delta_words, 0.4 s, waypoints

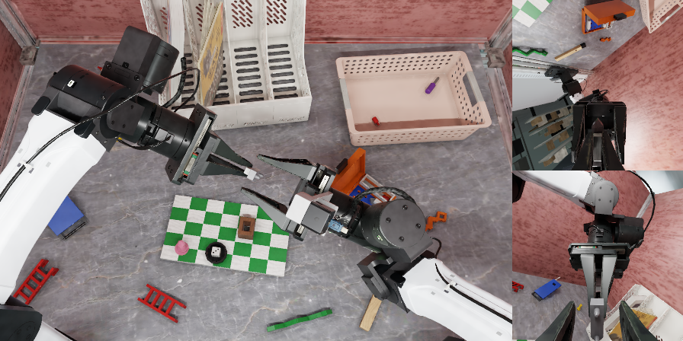R -2 532 236, -90 -25 34, 43 -49 76, 45. L -25 542 256, 82 55 -16, 47 -48 74, 8. Camera 847, -1 91 42, 100 1 0

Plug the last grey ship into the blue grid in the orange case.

R right 45 down 19 near 7 tipnear 5 cw 2 tipright 1 close 1 L away 1 tipaway 0 close 8
